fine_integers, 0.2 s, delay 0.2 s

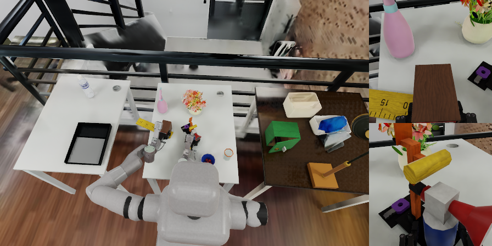R 530 -3 24, 93 -25 -26, -25 -97 0, 59. L 532 195 75, 86 -20 -47, -22 -98 0, 60. Camera -130 26 1279, 52 3 -85, 5 -100 0
52975,-327,2378,23528,-3018,18100,5946,53233,19511,7528,25870,-2912,15454,5994

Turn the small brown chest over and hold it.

49095,706,2858,23522,-3009,18098,6113,53212,19447,7622,25850,-2910,15486,4700
